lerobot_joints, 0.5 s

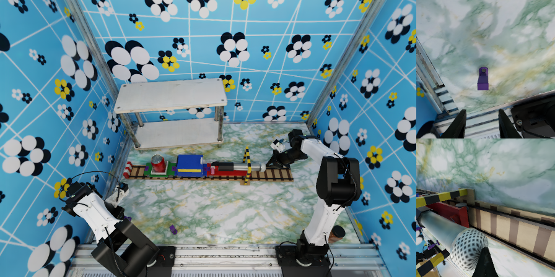R joints -4 113 81 -56 -37 2, 379 -228 78, 8 60 -79, -7 -79 -61, 0. L joints 53 67 50 -70 8 72, 128 436 109, 13 -4 -99, -34 -94 -1, 39. Camera -115 62 894, 64 1 -77, 0 -100 -1
{"right_j1.pos": -4.2, "right_j2.pos": 113.4, "right_j3.pos": 81.3, "right_j4.pos": -55.5, "right_j5.pos": -37.1, "right_j6.pos": 2.2, "right_grip.pos": 0, "left_j1.pos": 53.1, "left_j2.pos": 67.4, "left_j3.pos": 50.1, "left_j4.pos": -69.8, "left_j5.pos": 7.6, "left_j6.pos": 72.4, "left_grip.pos": 42}

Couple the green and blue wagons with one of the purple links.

{"right_j1.pos": 3.2, "right_j2.pos": 115.8, "right_j3.pos": 79.5, "right_j4.pos": -48.4, "right_j5.pos": -47.9, "right_j6.pos": 7.8, "right_grip.pos": 0, "left_j1.pos": 53.1, "left_j2.pos": 67.4, "left_j3.pos": 50.1, "left_j4.pos": -69.8, "left_j5.pos": 7.6, "left_j6.pos": 72.4, "left_grip.pos": 41}
